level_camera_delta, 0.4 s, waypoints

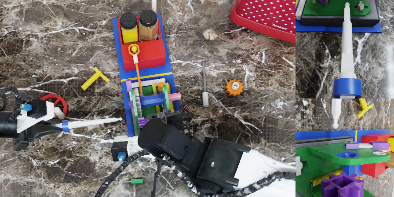R 8 713 215, -36 70 62, -12 -69 71, 21. L -218 758 219, 82 56 11, 15 -2 -99, 12. Camera 853, -1 93 36, 100 1 0

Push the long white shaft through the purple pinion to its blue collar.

R500500500500500502479 L520490502501499492488
